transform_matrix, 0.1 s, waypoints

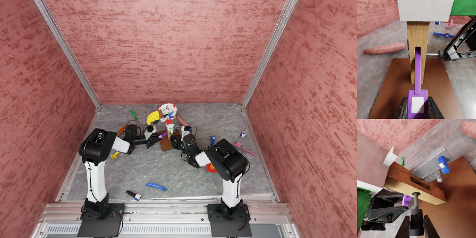R 381 -25 88, 70 63 -34, 25 -66 -71, 14. L 407 62 60, 34 -90 -28, -94 -35 0, 23. Camera -124 -60 889, 64 0 -77, 0 -100 0
right matrix: 0.668 0.249 0.702 0.381 -0.411 -0.663 0.626 -0.025 0.621 -0.706 -0.341 0.088; gripper: 0.014
left matrix: 0.098 -0.936 0.339 0.407 -0.262 -0.353 -0.898 0.062 0.960 -0.001 -0.280 0.060; gripper: 0.023

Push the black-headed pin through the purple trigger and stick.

right matrix: 0.670 0.250 0.699 0.387 -0.408 -0.662 0.628 -0.024 0.620 -0.707 -0.342 0.088; gripper: 0.000
left matrix: 0.093 -0.936 0.339 0.407 -0.264 -0.352 -0.898 0.062 0.960 -0.006 -0.279 0.060; gripper: 0.000
